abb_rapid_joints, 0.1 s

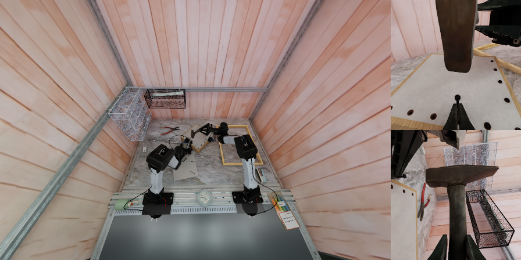R joints 17 132 80 57 -67 -79, 465 1 170, 10 99 4, 11 -5 99, 21. L joints -27 114 30 77 5 1, 398 83 88, 84 -53 -12, -53 -85 -1, 1. Camera -114 66 878, 63 -2 -77, -2 -100 1
T_ROB_R: MoveAbsJ [16.5,131.6,80.3,57.4,-67.4,-78.6], vmax, fine, tool0;
T_ROB_R: g_MoveTo 21.1;
T_ROB_L: MoveAbsJ [-26.8,114.5,30.4,77.4,5.0,0.9], vmax, fine, tool0;
T_ROB_L: g_MoveTo 1.3;

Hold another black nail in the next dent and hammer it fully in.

T_ROB_R: MoveAbsJ [16.9,130.0,78.5,58.5,-65.9,-78.6], vmax, fine, tool0;
T_ROB_R: g_MoveTo 0.0;
T_ROB_L: MoveAbsJ [-26.8,116.7,29.8,79.3,5.0,0.9], vmax, fine, tool0;
T_ROB_L: g_MoveTo 0.0;
